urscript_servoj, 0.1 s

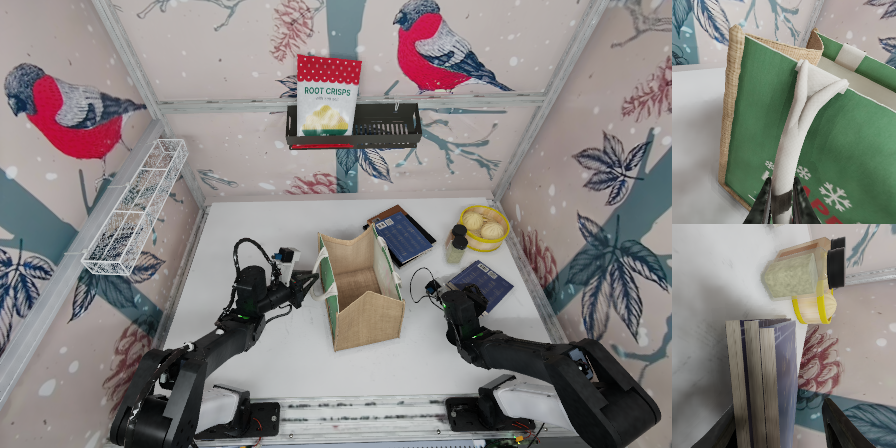R joints 23 71 11 24 49 -49, 286 -321 76, 77 -48 -41, 24 -38 89, 55. L joints -15 73 23 33 37 -7, 310 121 168, 59 -77 -25, -70 -64 31, 13. Camera -121 56 899, 64 0 -77, -2 -100 -2
servoj([0.4050, 1.2389, 0.1857, 0.4136, 0.8478, -0.8532]) # right
rq_move(105) # right
servoj([-0.2660, 1.2732, 0.3953, 0.5701, 0.6444, -0.1301]) # left
rq_move(219) # left

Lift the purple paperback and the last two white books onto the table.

servoj([0.4065, 1.3311, 0.1376, 0.4735, 0.8478, -0.8314]) # right
rq_move(101) # right
servoj([-0.2660, 1.2732, 0.3947, 0.5713, 0.6441, -0.1307]) # left
rq_move(255) # left
